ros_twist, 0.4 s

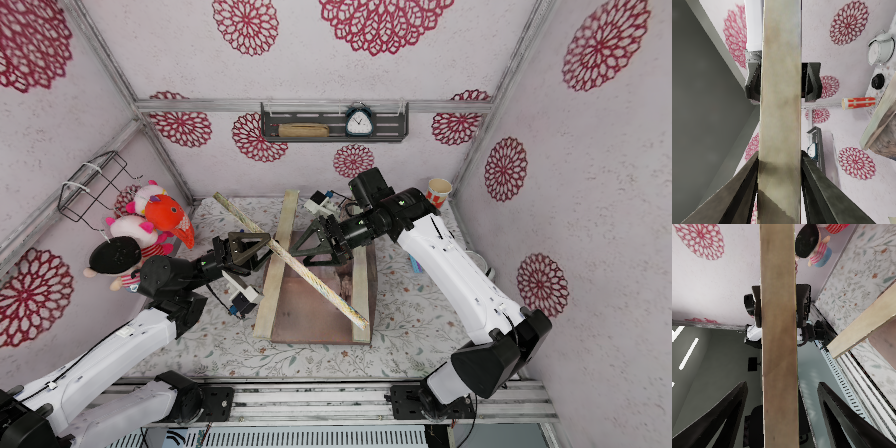R 206 0 380, -32 90 -28, 27 -20 -94, 74. L 242 72 381, 27 -92 28, 31 -19 -93, 38. Camera -59 -61 796, 64 -1 -77, -1 -100 0

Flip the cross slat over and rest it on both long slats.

right_twist: {linear: {x: -0.009, y: 0.033, z: -0.008}, angular: {x: 0.01, y: -0.02, z: 0.00}}
right_gripper: {position: 0.075}
left_twist: {linear: {x: 0.000, y: 0.000, z: 0.000}, angular: {x: 0.00, y: 0.00, z: 0.00}}
left_gripper: {position: 0.027}
